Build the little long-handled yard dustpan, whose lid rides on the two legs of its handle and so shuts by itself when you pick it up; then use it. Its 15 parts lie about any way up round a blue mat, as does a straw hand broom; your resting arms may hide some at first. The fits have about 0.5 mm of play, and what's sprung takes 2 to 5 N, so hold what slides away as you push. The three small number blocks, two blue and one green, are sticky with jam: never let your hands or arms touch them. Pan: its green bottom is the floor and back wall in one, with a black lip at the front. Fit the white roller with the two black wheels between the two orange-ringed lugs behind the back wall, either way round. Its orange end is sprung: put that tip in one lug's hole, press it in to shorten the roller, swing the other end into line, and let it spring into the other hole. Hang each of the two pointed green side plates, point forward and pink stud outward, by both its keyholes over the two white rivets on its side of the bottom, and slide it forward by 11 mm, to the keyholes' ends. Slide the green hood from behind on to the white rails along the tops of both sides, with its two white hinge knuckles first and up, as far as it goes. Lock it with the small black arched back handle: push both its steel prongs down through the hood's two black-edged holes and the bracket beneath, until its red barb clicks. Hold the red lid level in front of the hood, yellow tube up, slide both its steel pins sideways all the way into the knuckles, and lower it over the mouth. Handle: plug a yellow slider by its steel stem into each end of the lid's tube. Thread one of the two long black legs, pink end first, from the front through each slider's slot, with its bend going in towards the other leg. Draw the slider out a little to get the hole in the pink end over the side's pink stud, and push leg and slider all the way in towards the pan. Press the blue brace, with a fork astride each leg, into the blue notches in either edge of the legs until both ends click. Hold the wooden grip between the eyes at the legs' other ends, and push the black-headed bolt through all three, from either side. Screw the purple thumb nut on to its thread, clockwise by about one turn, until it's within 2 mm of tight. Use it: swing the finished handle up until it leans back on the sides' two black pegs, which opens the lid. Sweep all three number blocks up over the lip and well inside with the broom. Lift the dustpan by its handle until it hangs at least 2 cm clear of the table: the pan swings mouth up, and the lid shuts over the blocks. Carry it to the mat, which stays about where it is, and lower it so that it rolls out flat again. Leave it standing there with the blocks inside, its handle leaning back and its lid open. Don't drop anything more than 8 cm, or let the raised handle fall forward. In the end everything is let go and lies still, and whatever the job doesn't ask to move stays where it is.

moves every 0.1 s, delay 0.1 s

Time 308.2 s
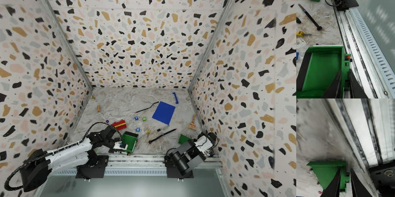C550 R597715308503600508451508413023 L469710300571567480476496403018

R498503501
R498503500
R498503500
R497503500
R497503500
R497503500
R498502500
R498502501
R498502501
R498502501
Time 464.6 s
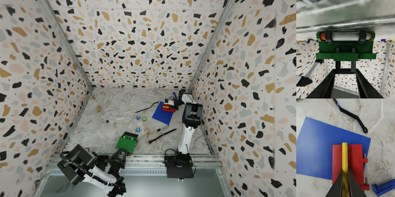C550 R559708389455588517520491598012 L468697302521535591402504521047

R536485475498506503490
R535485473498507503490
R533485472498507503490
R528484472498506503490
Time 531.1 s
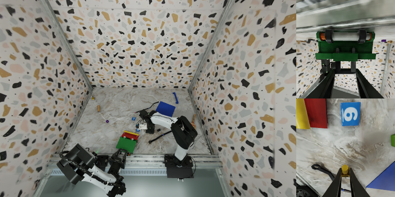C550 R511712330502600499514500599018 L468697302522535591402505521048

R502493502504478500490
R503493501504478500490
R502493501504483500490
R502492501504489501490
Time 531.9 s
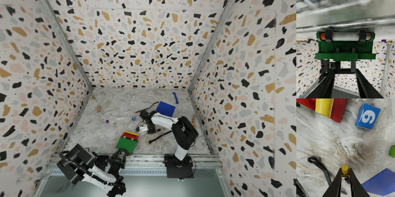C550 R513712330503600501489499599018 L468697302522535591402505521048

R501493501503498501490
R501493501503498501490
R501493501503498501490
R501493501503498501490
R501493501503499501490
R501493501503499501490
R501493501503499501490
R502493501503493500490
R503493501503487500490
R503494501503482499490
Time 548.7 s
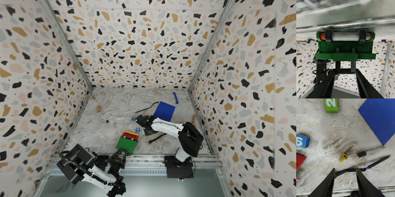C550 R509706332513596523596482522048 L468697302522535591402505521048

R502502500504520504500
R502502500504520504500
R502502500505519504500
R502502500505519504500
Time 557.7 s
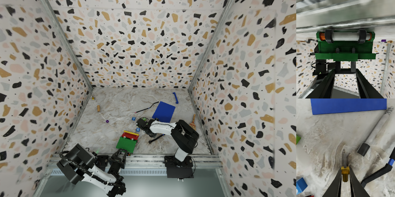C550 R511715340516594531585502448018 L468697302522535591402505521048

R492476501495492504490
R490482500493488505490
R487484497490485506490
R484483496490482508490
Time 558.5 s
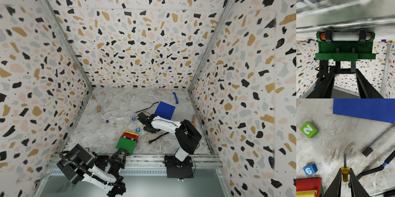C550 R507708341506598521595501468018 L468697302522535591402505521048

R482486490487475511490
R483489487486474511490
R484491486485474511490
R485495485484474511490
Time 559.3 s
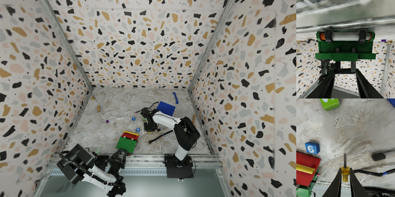C550 R504707335491600496599509508018 L468697302522535591402505521048

R489498477481477514490
R489497478482479515490
R489496479482480516490
R488494481483482517490
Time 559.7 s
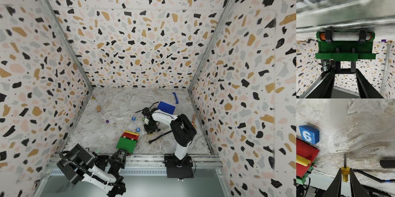C550 R503710329487596476594520528018 L468697302522535591402505521048

R488493482483483518490
R488492482484485518490
R488491481484487518490
R488492480484488518490
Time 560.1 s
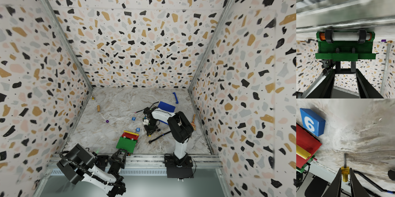C550 R503710326481590462585535539018 L468697302522535591402505521048

R489492481484489518490
R489492482484490518490
R490492482484491518490
R490492482484492519490
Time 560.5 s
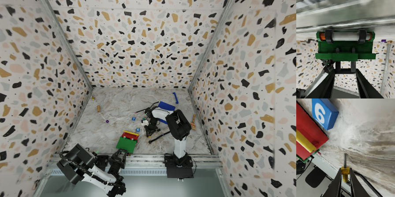C550 R502709323474583451575550544018 L468697302522535591402505521048

R490491483484493519490
R490490485485494520490
R489489486485494521490
R488488488486496522490
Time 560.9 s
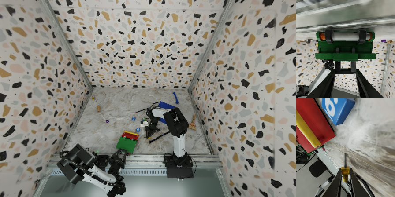C550 R502709320466573440563565543018 L468697302522535591402505521048

R488487490486497523490
R487485492487499524490
R486483494488500526490
R485481497489502527490
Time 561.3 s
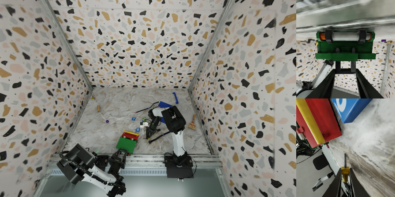C550 R502709319459561432548578540018 L468697302522535591402505521048

R483479500489504528490
R483478503490507528490
R483478504491508527490
R484478504491509524490
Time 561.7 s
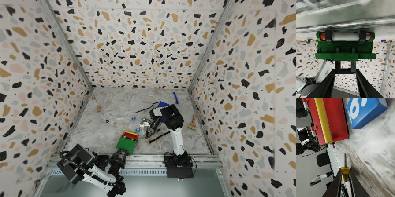C550 R502708320448547429530588537018 L468697302522535591402505521048

R485478505492509521490
R486479506493509518490
R487480506493509515490
R488481505493508511490
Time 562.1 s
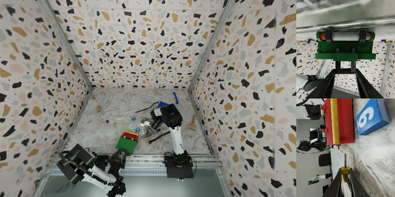C550 R501707321440537430517592535018 L468697302522535591402505521048

R490483503493507508490
R492485502492507505490
R493487502492507504490
R493487501491507503490
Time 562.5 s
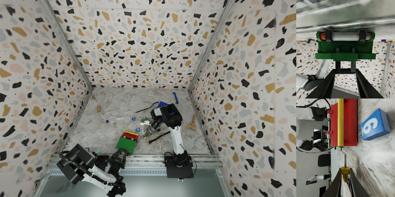C550 R500705321437534431511593536018 L468697302522535591402505521048

R493487501491507503490
R493487501491507503490
R493487501491507503490
R493487501491506503490
R494487501491506503490
R494487501491506503490
R494488501491507503490
R494488501491507502490
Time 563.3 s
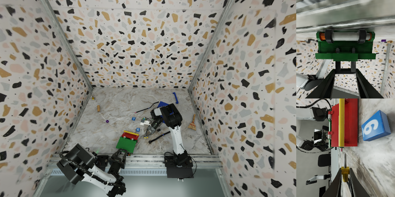C550 R500705322436534431510593536018 L468697302522535591402505521048

R494488501491507502490
R494488501491507502490
R494488501491507502490
R494488501491507502490
R494488501491507502490
R494489500492506502490
R496492500493505501490
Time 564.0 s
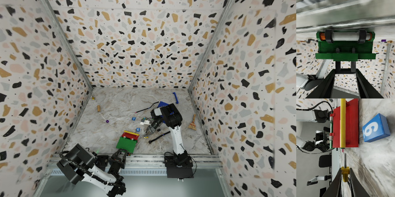C550 R500704322434531432510594534018 L468697302522535591402505521048

R497495499495503501490
R498496499496502500490
R498497498496502500490
R498498498497501500490
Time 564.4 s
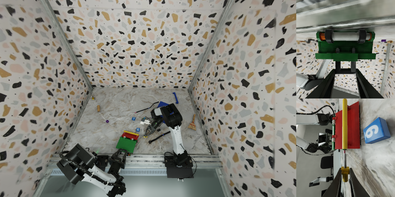C550 R499702323432529432509594531018 L468697302522535591402505521048

R499498498497501500490
R499498498497501500490
R499498498497501500490
R499498498497501500490
R499498498497501500490
R499498498497501500490
R499499498497501500490
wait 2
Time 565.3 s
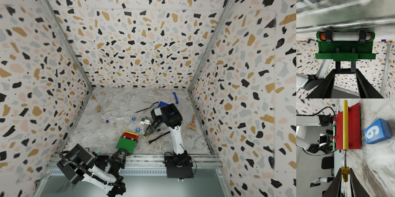C550 R499702323432528433509595530018 L468697302522535591402505521048

hold
R500501498
R498502499499499499490
R495503499500498498490
R495503500
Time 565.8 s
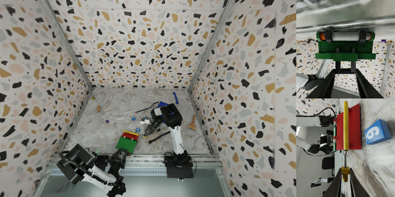C550 R499701323431527433510595529018 L468697302522535591402505521048

R495504501
R494504501
R493504501503498500490
R492505501503498500490
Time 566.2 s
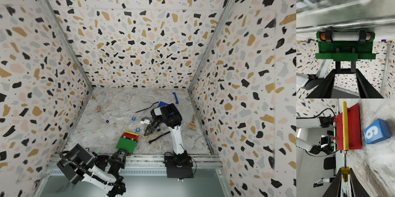C550 R498701323431527432512596526018 L468697302522535591402505521048

R493505501504498501490
R494505501504498501490
R495505502505498501490
R495505502505498502490
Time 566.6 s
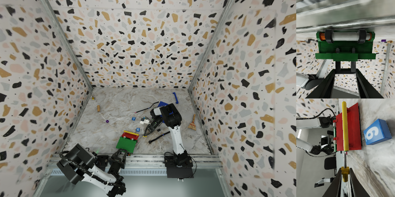C550 R498701323432527432513596525018 L468697302522535591402505521048

R495505502505498502490
R495505502505498502490
R495505502505498502490
R495505502505498502490
R495505502505498502490
R495505502505498502490
R495505502505498502490
R495505502505498502490
R496504502504499501490
R498504501503499501490
R499503501
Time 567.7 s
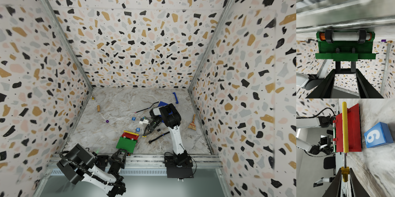C550 R497701323432527431512596527018 L468697302522535591402505521048

R499503501503500501490
R499503501503500501490
R499503501503499501490
R499503501503499501490
R499503501503499501490
R499503501503499501490
R499503501503499501490
R499503501503500501490
R500502501
hold
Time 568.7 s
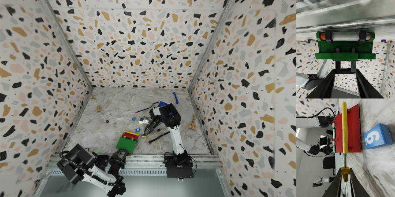C550 R496702323433528432511595528018 L468697302522535591402505521048

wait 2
R499502500501499500490
R496502499502499501490
R496503498
R496503498
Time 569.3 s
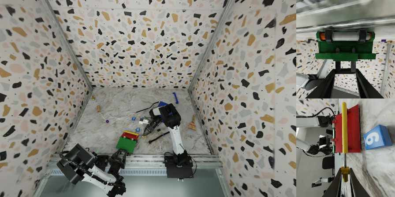C550 R496702323433528432511595529018 L468697302522535591402505521048

R498501497
R498500497
R498499497
R498498498
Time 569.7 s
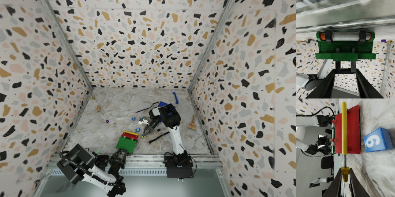C550 R495703323433529432510595531018 L468697302522535591402505521048

R499500499
R499501500
R498500500
R498500500
R497500500
R496499500
R496499500
R497500500
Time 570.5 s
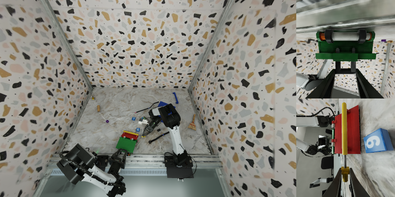C550 R495703323433529432510595530018 L468697302522535591402505521048

R497500499
R497500499
R497500499
R497500499
R498500499
R498500499
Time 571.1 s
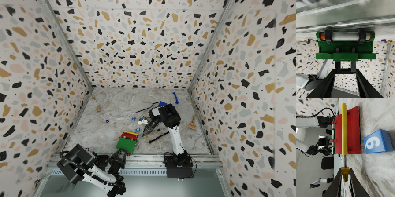C550 R495703323432528432510595530018 L468697302521535591402505521048

hold
hold
R502499499
R502499499
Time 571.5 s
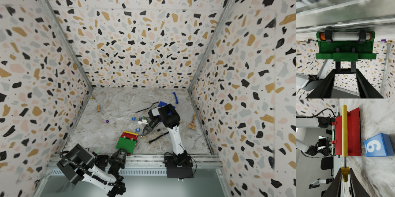C550 R493703323432528433509595531018 L468697302521535591402504521048

R502499499
R501499499
R499499500
R498499501
R497499501498498498490
R497499501
R498499501
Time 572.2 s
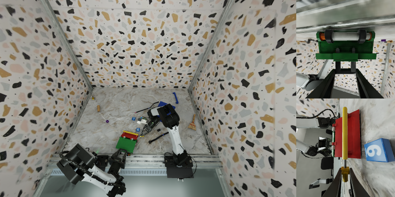C550 R492703324432528432508595531018 L468697302521535591402504521048

R499499501
R499499501
hold
hold
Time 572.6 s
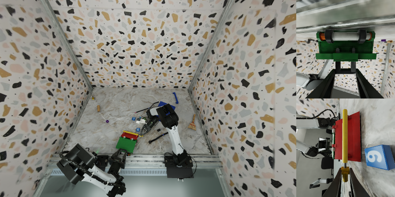C550 R490703324433528431508595530018 L468697302521535591402504521048

R502499500
R502499500
R502499500
R503499500
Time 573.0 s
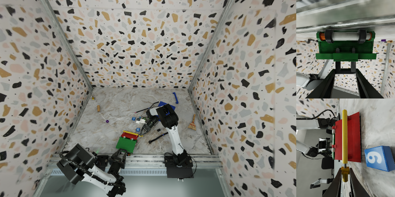C550 R490703324433528431509595530018 L468697302521535591402505521048

R503499500
R503499500
R503499500
R503499500
R503499500
R503499500
R503499500
R501499500500500500519
R500500500500500500519
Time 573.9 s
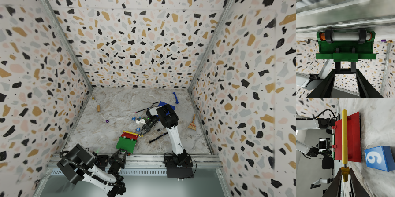C550 R490703324433528431509595529019 L468697302522535591402505521048

R500500500500500500516
hold
R499498501
R498498501
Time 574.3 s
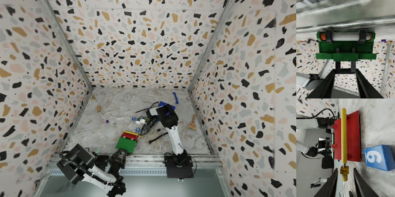C550 R490703324434528431509595530036 L468697302522535591402505521048

R498498501
R499498500
R499498500
R499498500
R499498500
R499498500
R499498500
R499499500
R499499500
R503497505
R507495510
R511493514
R514493516
R517493515
R516493512
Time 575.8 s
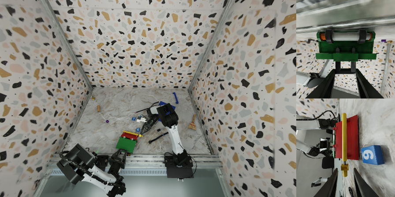C550 R492702328433528431509595530036 L468697302522535591402505521048

R515494509
R510495505
R509495504
R509495505
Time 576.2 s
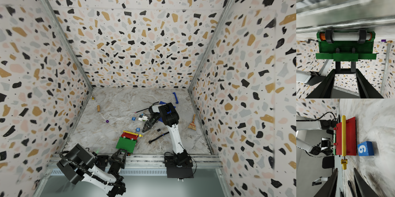C550 R495701331433528431509595529036 L468697302522535591402505521048

R510495507
R511494508
R509494506
R507494503
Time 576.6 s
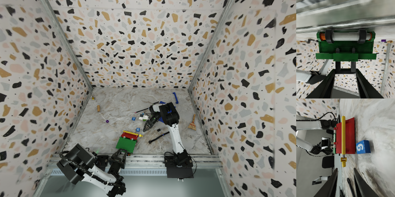C550 R497701333433528431508595530036 L468697302522535591402505521048

R506494500
R505494499 L500500500500500500529
R505494499 L500500500500500500529
R505494499 L500500500500500500526
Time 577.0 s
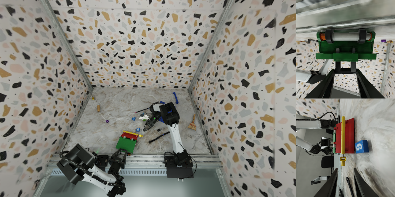C550 R497701333433528431508595531036 L468697302522535591402505521062

R505494499
R505494499
R505494499
R505494499
R504493499
R503493499497501499500
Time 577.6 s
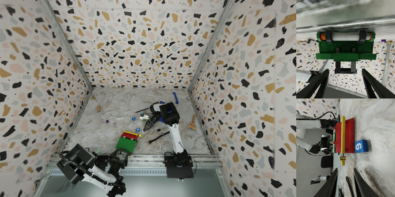C550 R497701333433529431508594532036 L468697302522535591402505521075

R502493498497501499500
R502493497497501499500
R502493497497501499500
R502493497496500499500
R501493497496500499500
R501493497496500498500
R501493497496501498500
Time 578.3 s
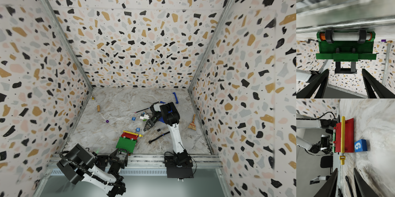C550 R498701334433529432507594533036 L468697302522535591402505521075

R501493497496501498500
R501493497496501498500
R501493497496501498500
R501493497496501498500
R501493497496500498500
R501493497496500498500
R501493497496500499500 L499498494
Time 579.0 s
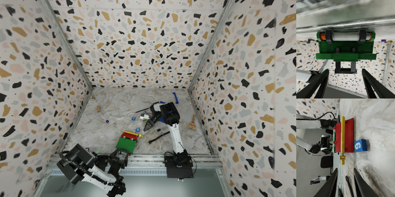C550 R498701334433529432508594532036 L468697302522535591402505521075

R501493497496500499500 L497496488
R501493497496500499500 L495494484
R501493497496500499500 L493494482
R501493497496500499500 L490493484500497503500
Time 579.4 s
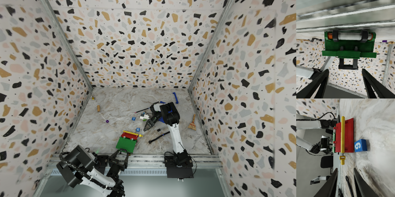C550 R498701334433529432508594532036 L469696298525535590403508524075

R501493497496500499500 L488492485501496504500
R501493497496500498500 L487492485501496504500
R501493497496500498500 L487491485501496504500
R501493497496500498500 L490495492498493501466
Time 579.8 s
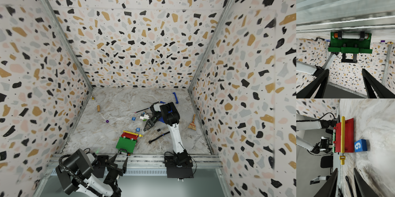C550 R498701334433529432507594532036 L468695292526536590403509524075

R501493497496500498500 L493497498496491498467
R501493497496500498500 L496500502493489495482
R501493497496500498500 L498502504492488493500
R501493497496500498500 L500502504490487491500
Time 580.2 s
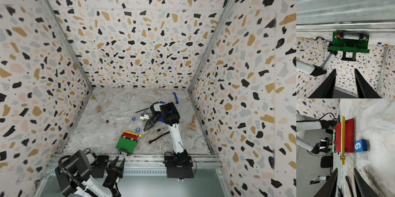C550 R498701334433529432507594533036 L467695290523538589403514519043

R501493497496500498500 L502503502488487489500
R501493496496500498500 L504503501487487487500
R502494496496500498500 L505503500487488487500
R502494496496500498500 L507503500486487486500
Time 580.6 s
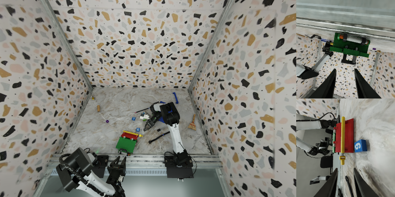C550 R498701334433529432507594533036 L468696291518544588403524509043

R502494496496500498500 L508503500486487485500
R502494496496500498500 L510502500485486483500
R502494496496500498500 L512502500484485482500
R502494496496500498500 L514501500484485480500
